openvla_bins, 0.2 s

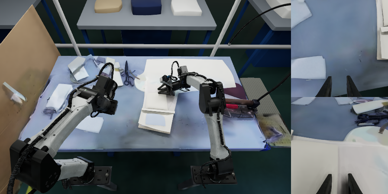R 92 -40 999, -90 27 33, -4 -83 56, 26. L -177 55 765, 3 22 98, 97 21 -8, 24. Camera 825, 1 -56 -83

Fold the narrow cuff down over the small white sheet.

128 128 128 128 128 128 72 128 128 128 128 128 128 65
